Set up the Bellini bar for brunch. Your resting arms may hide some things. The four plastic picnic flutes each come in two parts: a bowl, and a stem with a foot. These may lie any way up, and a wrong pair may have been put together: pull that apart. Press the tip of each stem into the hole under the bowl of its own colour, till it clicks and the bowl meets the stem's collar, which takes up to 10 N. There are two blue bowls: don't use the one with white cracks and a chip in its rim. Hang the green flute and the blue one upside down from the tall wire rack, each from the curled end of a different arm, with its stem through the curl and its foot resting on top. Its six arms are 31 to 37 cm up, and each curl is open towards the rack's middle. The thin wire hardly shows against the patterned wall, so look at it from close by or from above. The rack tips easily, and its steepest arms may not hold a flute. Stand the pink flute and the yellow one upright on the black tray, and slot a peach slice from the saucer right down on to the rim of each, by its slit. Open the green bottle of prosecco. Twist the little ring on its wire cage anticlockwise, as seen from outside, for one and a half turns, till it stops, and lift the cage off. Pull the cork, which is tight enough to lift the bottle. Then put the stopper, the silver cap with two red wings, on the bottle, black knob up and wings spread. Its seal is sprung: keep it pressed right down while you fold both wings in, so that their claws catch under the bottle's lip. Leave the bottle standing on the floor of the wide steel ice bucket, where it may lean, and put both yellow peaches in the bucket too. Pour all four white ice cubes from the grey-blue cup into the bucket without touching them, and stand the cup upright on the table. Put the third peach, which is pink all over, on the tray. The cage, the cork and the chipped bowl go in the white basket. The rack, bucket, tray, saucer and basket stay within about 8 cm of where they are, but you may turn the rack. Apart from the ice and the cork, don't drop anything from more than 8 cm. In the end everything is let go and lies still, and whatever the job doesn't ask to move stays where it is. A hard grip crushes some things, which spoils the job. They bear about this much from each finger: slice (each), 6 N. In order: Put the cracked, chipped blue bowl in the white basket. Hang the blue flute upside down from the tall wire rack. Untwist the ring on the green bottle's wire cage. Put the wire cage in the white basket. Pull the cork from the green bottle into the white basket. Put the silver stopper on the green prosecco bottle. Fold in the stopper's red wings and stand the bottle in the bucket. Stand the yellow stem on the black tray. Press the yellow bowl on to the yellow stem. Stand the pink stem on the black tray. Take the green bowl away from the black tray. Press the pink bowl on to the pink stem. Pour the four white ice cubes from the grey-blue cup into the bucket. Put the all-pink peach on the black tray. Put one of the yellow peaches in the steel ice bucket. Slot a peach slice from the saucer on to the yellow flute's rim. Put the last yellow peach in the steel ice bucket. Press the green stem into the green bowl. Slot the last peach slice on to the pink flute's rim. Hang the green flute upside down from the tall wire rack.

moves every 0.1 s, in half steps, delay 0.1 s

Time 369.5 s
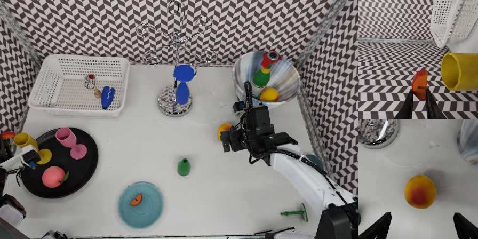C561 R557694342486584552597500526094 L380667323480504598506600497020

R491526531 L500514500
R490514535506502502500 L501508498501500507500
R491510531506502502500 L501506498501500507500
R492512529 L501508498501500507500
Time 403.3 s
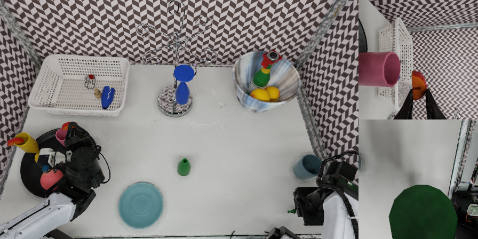C561 R603699278506600499501499400007 L428667334451509587501401511020

L496492500509496495500
L497494501506496496500
L497496501506496496500
L499494502504496495500
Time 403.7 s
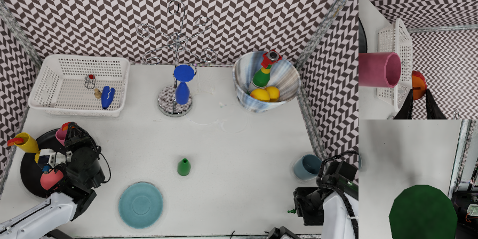C561 R603699278506600499501499400007 L428667334451508587500400509020

L499494502503496497500
L499496502
L499494502
L499494502
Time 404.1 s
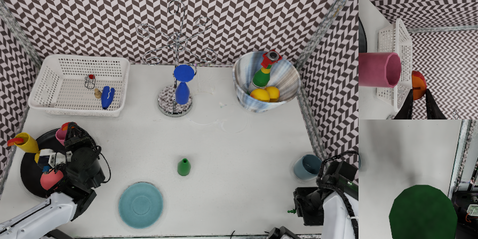C561 R603699278506600499501499400007 L428667334451508587500400509020

L499496502
L499496502
L499496502
L499496502
L497502501
L496508500505498498500
L497506501
L498508499505500498500
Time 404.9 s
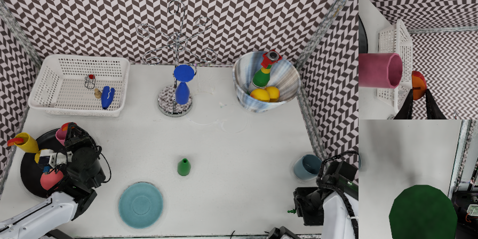C561 R603699278506600499501499400007 L427668333450508586500400509020

L498508499507500499500
L498508499
L497512497
L496506498
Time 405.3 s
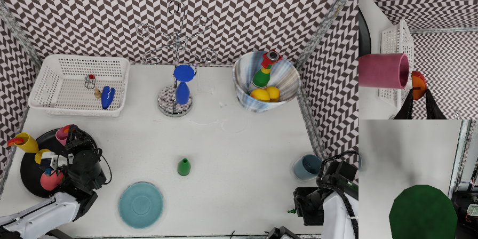C561 R603699278506600499501499400007 L427671333450507586499400508020

L496504498
hold
hold
hold
